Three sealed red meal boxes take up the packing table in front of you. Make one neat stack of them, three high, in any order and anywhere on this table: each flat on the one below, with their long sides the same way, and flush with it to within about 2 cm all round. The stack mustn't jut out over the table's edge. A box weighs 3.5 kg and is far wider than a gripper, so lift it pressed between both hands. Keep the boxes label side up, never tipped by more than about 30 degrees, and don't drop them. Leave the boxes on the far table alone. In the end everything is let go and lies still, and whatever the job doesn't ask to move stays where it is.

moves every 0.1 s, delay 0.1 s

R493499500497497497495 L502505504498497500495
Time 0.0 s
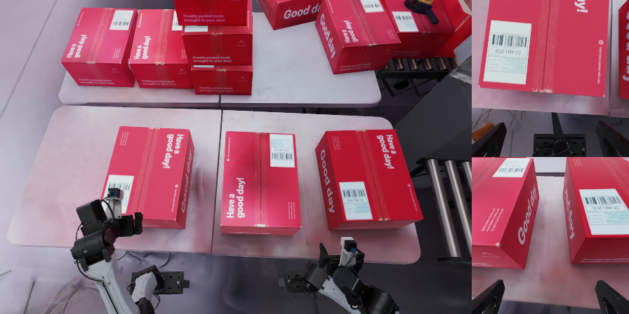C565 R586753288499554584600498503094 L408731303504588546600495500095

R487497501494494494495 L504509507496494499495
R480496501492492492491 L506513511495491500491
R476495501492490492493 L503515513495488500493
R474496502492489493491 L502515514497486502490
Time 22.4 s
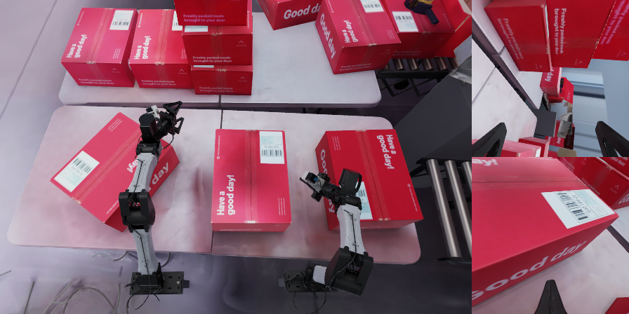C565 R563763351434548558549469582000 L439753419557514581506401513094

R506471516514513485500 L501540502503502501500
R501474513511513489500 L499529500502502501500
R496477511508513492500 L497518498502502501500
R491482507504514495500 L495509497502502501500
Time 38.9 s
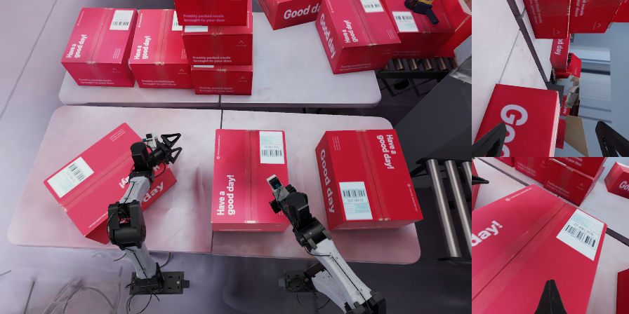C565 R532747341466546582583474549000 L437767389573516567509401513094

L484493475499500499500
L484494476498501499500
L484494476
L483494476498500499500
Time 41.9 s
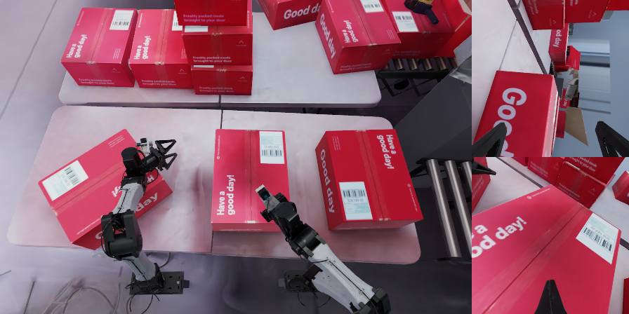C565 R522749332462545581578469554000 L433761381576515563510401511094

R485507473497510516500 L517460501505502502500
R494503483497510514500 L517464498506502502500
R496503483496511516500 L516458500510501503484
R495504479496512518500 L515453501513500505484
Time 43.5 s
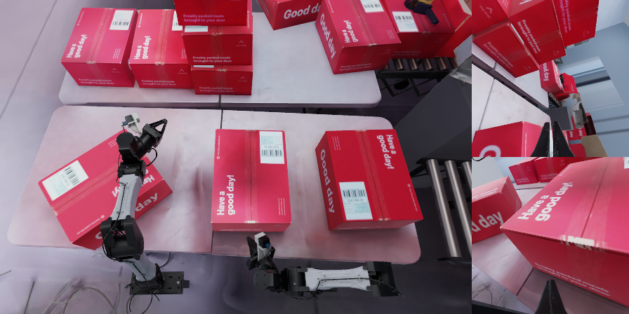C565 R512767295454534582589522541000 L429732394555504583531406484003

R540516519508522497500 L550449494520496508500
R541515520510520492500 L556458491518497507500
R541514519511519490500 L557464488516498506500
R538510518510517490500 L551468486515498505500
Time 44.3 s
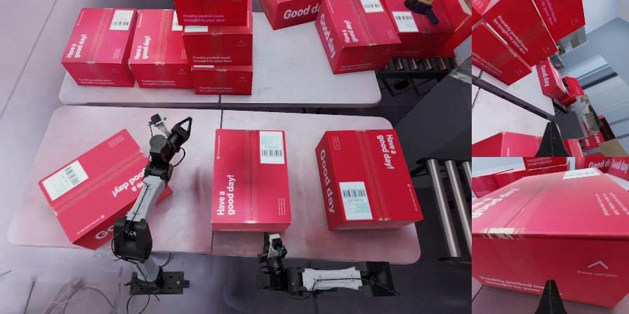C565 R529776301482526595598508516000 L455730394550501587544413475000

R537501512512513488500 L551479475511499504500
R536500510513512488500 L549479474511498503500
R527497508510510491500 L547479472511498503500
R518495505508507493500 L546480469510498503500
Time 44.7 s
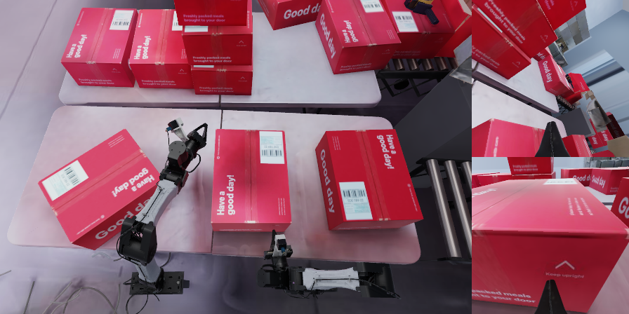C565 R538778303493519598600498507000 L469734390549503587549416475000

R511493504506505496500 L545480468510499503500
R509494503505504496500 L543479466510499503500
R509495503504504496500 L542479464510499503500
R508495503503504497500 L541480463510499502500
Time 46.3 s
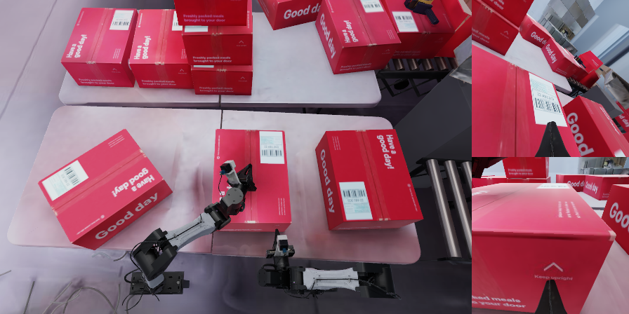C565 R540778304496516599600496505000 L512748353544509589571436472000

R506495502503503497500 L517484450507499501500
R506495502503503497500 L515485450507498501500
R506495502503503497500 L512486451507498501500
R506495502503503497500 L511487449507499501500
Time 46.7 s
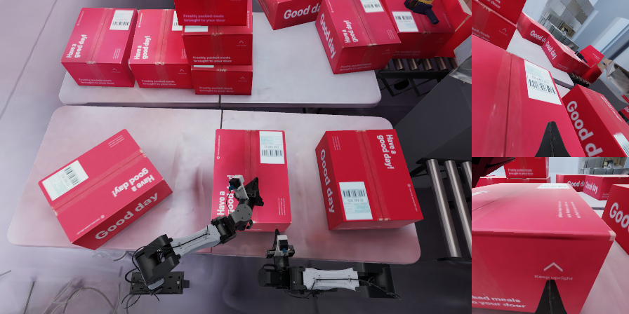C565 R540778304496516599600496504000 L518751340543510590576442471000

R506495502503503497500 L508488448506499501500
R504496502502502498500 L506487450506499501500
R502496501 L504486449506499501500
R500497501 L502487448506498501500
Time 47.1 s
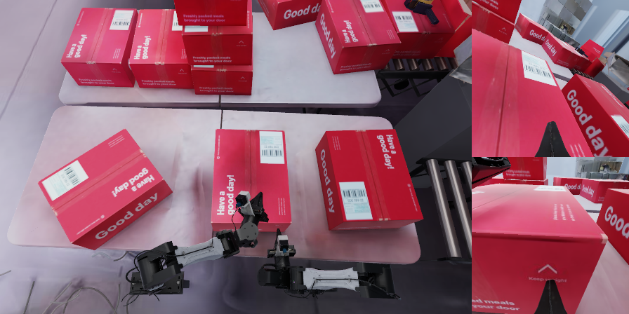C565 R541777304499514599600493502000 L521754326541510591580449469000

R500497500 L500488450505498501500
R500497500 L498491449505499501500
R500497500 L495492449505499501500
R499497500 L493492454505498501500
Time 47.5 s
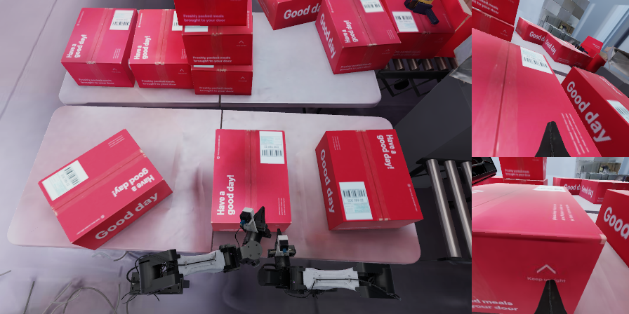C565 R542777304499514599600491502000 L522756313540510591584457468000

R499497500 L491497456504498502500
R499497500 L487502457504498503500
R499497500 L487503464503498503500
R499497500 L484509470503498504500
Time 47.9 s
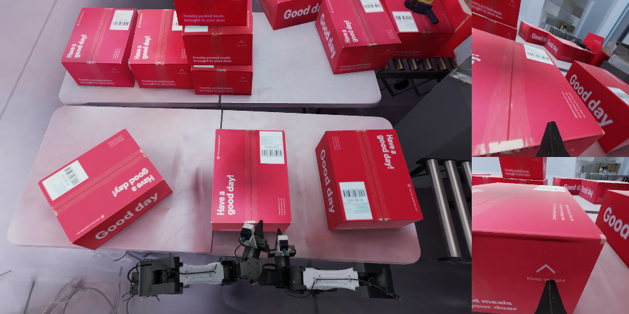C565 R542777304499514599600491502000 L520760301537509592588465468000

R498497500 L481514475502497505500
R499497500 L481516478502498505500
R499497500 L480521481501498507500
R499497500 L479526483501498508500
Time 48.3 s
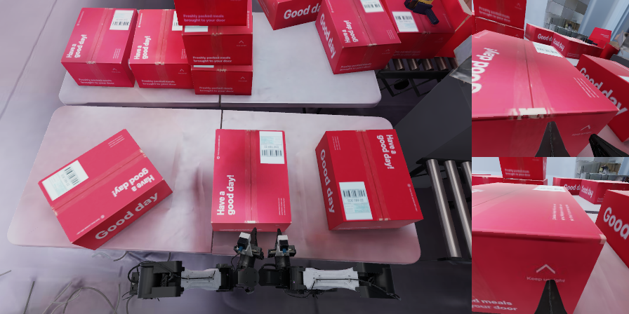C565 R542777304499514599600491502000 L515766297533510594592474471000

R499497500 L478529486501498509500
R499497500 L475533487501498510500
R499497500 L475533487501498510500
R498497500 L475530488501498509500
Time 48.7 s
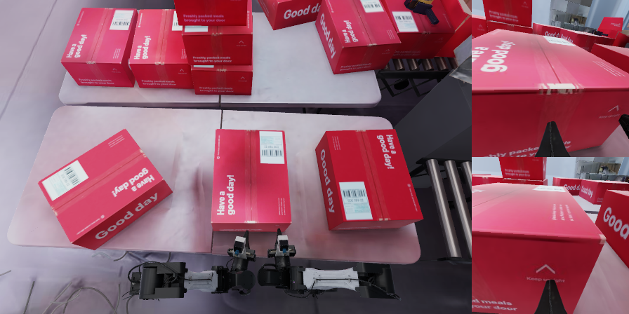C565 R542777304499514599600491502000 L508775296528513595596486474000

R498497500 L483520488501499505500
R498497500 L484515489501500504500
R499498500 L485512489501500504500
R499498500 L485513489501501504500
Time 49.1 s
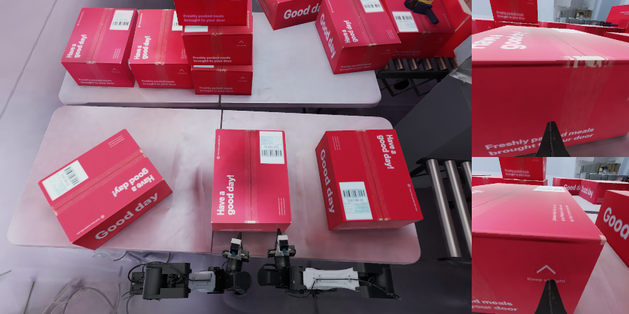C565 R542777304499514599600491502000 L502782296524514596597494477000

R499498500 L487511489501501504500
R499498500 L489510489501501503500
L491506490501501502500
L492506490
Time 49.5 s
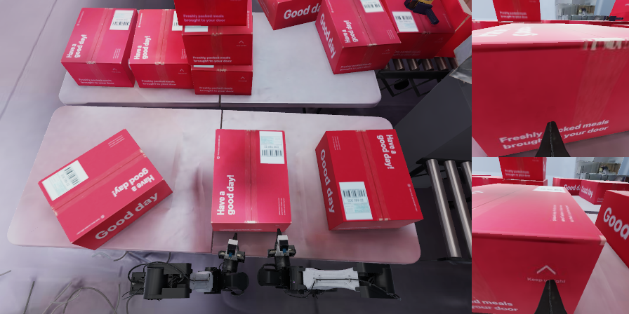C565 R542777304499514599600491502000 L498785295522515596598499478000

L491507490501501502500
L491507490501501502500
L493505490
L495503490
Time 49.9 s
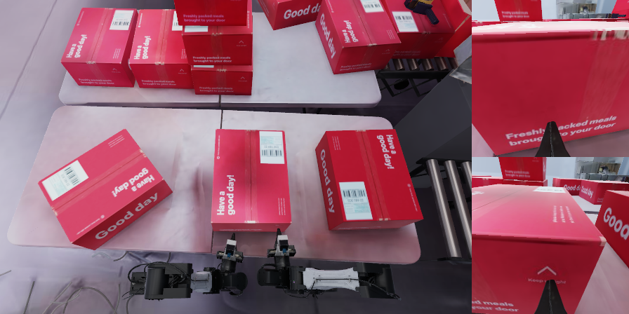C565 R542777304499514599600492502000 L496787295521515597598502479000

L496502490
L497502490
L497501490
L498501490
L498501490
L498501490
L498501490
L498501490
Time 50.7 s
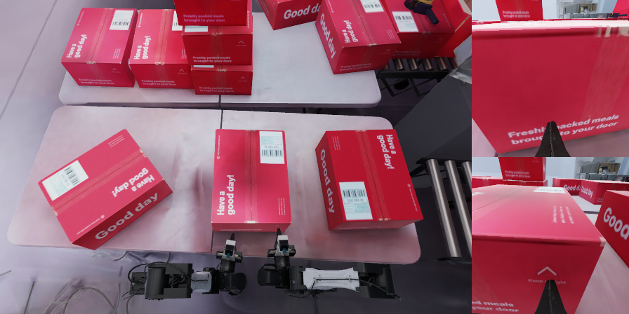C565 R542777304499514599600492502000 L495788295521515597598502479000

L498500492
L498500496
L498499498
L498499498
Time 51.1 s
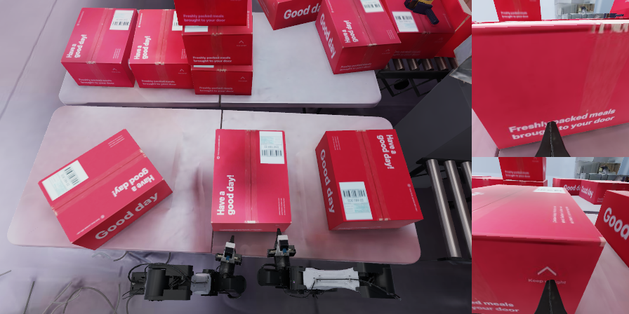C565 R542777304499514599600492502000 L495788293522515596597502477000

L498499498
L498499498
L499499498
L499499498
L499499498
L499499498
L500499499
L500498499
L500498498
L500498498
L500498499
L500498499
R499505501 L500498503501499500500
R498511501500501500500 L500498506501497500500
R499516501 L501498510501496500500
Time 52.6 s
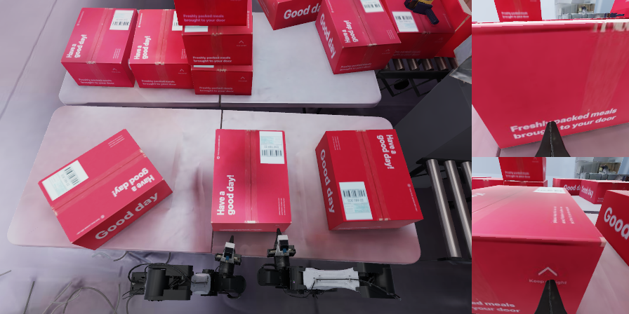C565 R541776304499514599600494502000 L495788293522515596597503478000

R501521502 L501498513500495499500
R504521502500502500500 L502496515500494499500
R504519502 L503496514500495499500
R503518502 L502497513500495499500
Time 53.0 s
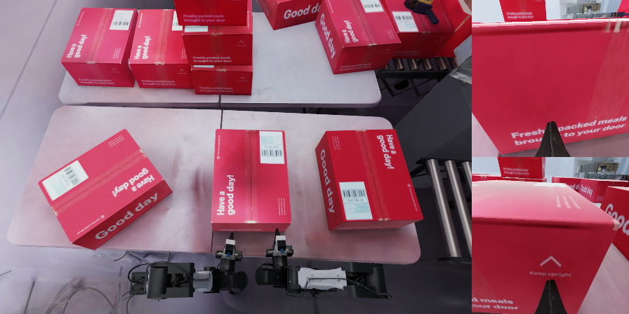C565 R540781305500514599600492501000 L495788297517515597598503482000

R505518502500502501500 L501499514500495500500
R504513505500504502500 L501498514501495499500
R502507507500506502500 L501498513501495499500
R501503509500507503500 L500497512501495499500
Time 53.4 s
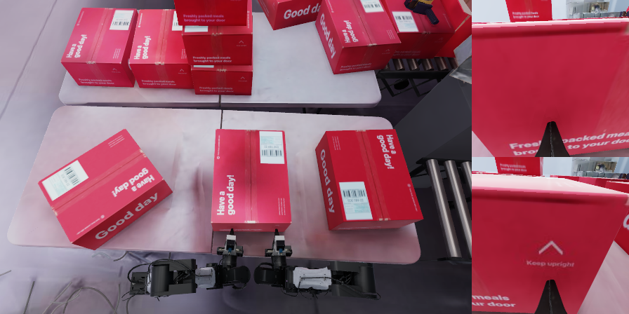C565 R541786306503514599600491498000 L495789301512515598599504488000

R499500506500505503500 L502495509501496498500
R500501503500502502500 L503495506501497498500
R501502501 L503495505
R501502501 L503495505
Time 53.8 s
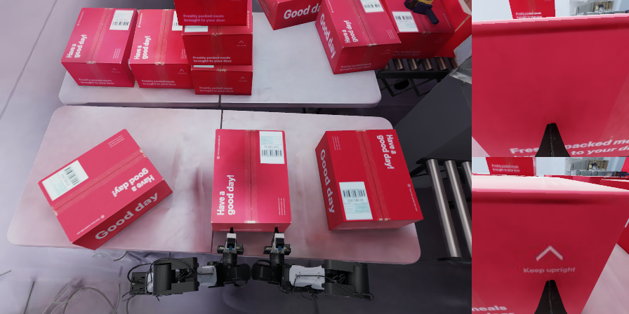C565 R541786307507514599600493493000 L494789302509514599599505490000

R501502501 L503495505
R501502501 L503495505
R502502501 L503495505
R502502501 L503495505
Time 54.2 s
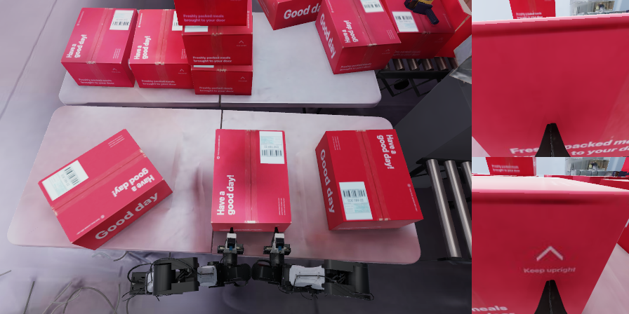C565 R541786307507514599600494493000 L494789302509514599599505490000

R500501501499500501500 L499495507498503498500
R499500500498499502500 L494495509495508499500
R497498500497498503500 L492495508493513499500
R496497500496497504500 L492494508492516500500
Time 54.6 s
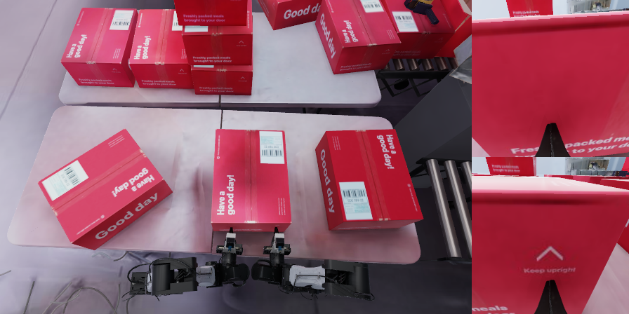C565 R541786307507514599600495494000 L493789302514517598599505485000

R495499503495498502500 L494494511495510499500
R494503506494500500500 L495494515498504499500
R493504509494501499500 L494494518
R492504512494502500500 L493494520
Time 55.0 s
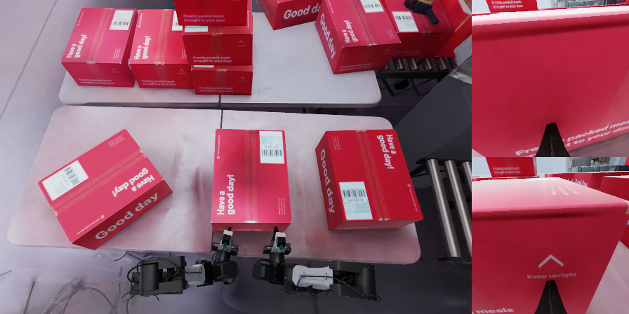C565 R540784308506516599600499494000 L492789303525523594596505473000

R491503513494502501500 L492494521501497498500
R490503513494502502500 L492494521501497498500
R488503515493501503500 L491495522501496498500
R487502517493501503500 L491495524501496498500
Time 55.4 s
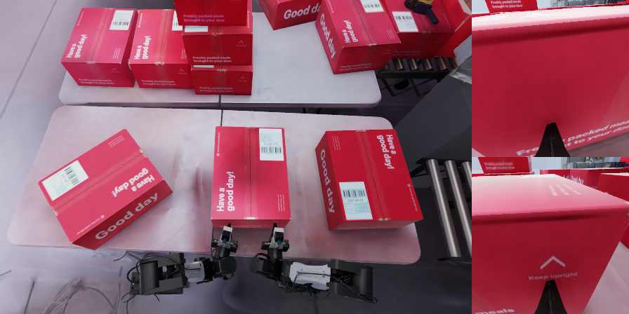C565 R540784311511519598599498489000 L492788306525523594596505473000

R485502519492500504500 L490496525501495498500
R484501520493499505500 L490496526501495498500
R482500520493497505500 L491497525500496498500
R481499520494496506500 L493496525500496498500
